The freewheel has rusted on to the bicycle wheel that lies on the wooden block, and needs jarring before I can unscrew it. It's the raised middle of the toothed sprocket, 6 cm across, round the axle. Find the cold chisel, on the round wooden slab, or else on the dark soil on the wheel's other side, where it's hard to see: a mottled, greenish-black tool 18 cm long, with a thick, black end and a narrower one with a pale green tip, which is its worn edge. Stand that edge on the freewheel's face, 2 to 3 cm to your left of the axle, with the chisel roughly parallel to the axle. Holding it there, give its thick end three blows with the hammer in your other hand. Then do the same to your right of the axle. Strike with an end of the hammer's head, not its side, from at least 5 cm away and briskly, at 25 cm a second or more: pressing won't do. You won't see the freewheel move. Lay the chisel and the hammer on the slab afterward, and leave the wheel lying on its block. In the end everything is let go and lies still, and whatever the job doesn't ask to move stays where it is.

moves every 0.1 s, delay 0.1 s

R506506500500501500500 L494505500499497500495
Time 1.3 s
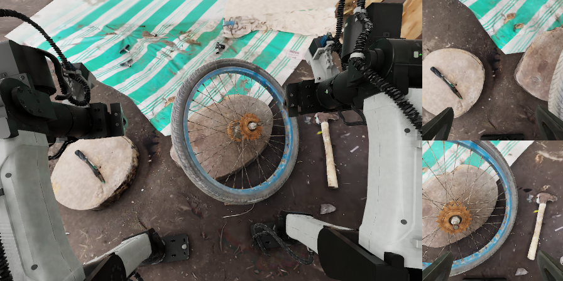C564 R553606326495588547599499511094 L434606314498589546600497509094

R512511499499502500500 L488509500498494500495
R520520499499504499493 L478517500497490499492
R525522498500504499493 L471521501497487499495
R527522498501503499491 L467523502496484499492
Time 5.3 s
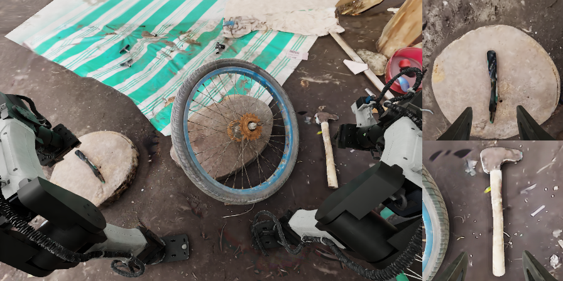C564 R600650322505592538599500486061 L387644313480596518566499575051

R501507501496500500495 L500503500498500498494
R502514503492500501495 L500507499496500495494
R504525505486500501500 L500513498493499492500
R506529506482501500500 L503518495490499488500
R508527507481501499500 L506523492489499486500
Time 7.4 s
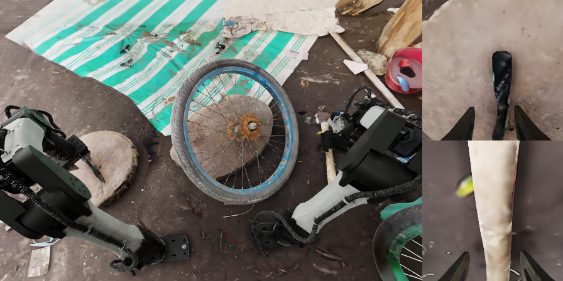C564 R602682327499600509599502488057 L384666311496600501564502577045

R500504495495501498500 L510508497499501496500
R500503495495501498500 L509507497499501496500
R500503495495501498500 L509506496499501496500
R500503495495501498500 L510506496499501495500
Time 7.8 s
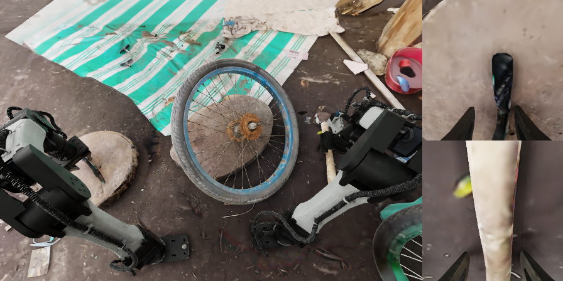C564 R602682327499600508599502488057 L384667311496600501564502577045

R500503495496501498500 L509505497499501496500
R501502496497501499500 L507503499500501497500
R501502496 L506502500500501497500
R500502497 L506502500500501497500
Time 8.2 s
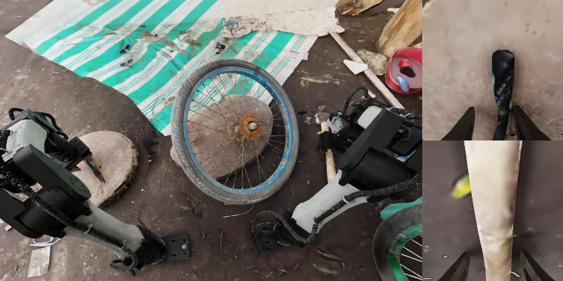C564 R602682327501600506599500487057 L385667311496600501564502577045

R500502497 L506502500
R500502497 L506502500
R500502497 L505502500
R500502497 L505502499
R500502497 L504502498
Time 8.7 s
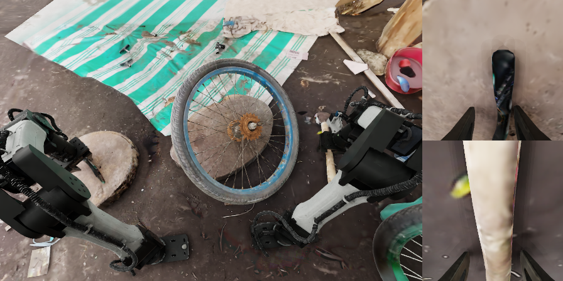C564 R602682327501600506599500487057 L385667311497600502563501577045

R500502497 L504502498
R500502497 L503502498
R500502497498501500460 L505502500499500499460
R500502497498500500460 L507502502499500499460
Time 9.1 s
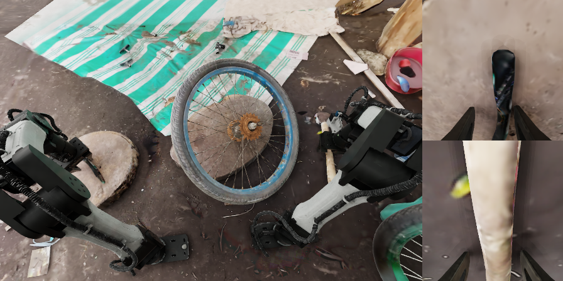C564 R602683327501600506599500487047 L386668312499600503563499577034

R501495497499500500463 L503494499497500501477
R500487498499500500472 L501487497497500502480
R500469498499500500472 L507468497497500502480
R500450498499500500472 L514449497497500502480
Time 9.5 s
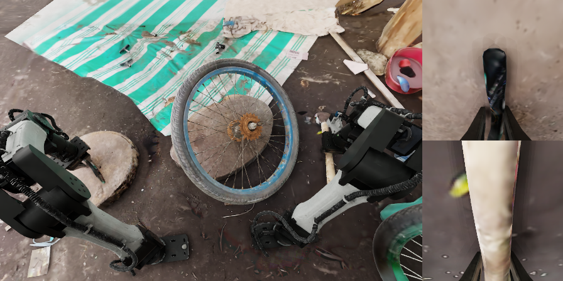C564 R602682326501600505599499487029 L387667312501600503564497577021

R500434498 L517433498498500503490
R502423503503500499490 L515422500500499505490
R503434508507500498490 L509434498502498507490
R502447508509500497490 L505450495502498507490
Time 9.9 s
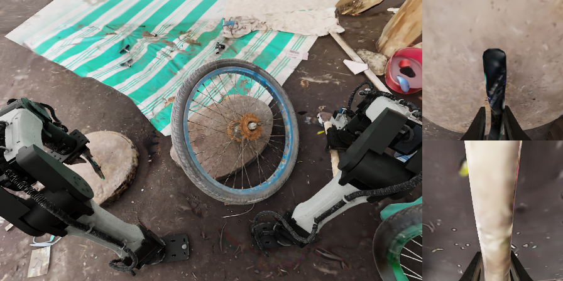C564 R603671324499600497599500487029 L393654313504600500565497576021

R499460505509500497490 L502467493501498506490
R499466505508500498490 L498474496501498506490
R501467508510500497490 L495474499503498507490
R503467510510500496490 L493474501503498508490
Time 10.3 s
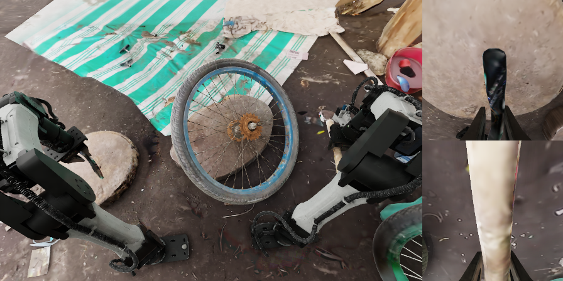C564 R602669323498600495599502487029 L395652311506600498564498576021

R504468511511500496490 L493476501504499508490
R503473511510500496490 L495482500503499506490
R501482509508500498490 L496490499501500504490
R499493506504499500490 L497498499
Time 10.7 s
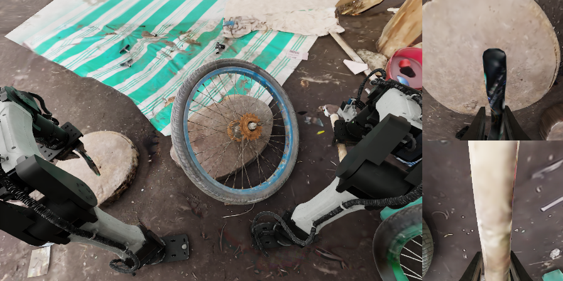C564 R603662325502600502599498487029 L394646312501600503564497577021

R499501503 L497503499
R499504501 L498504500
R500504501 L498504500
R501504501 L499504501
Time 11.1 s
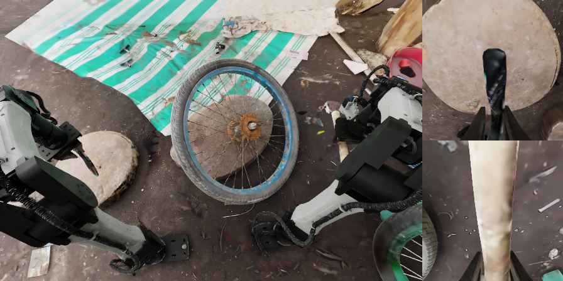C564 R602660326502600504599499487029 L393645312499600502564499577021

R501504501 L499503501
R500504500 L499504501
R500503500 L499503501
R500503500 L499503501
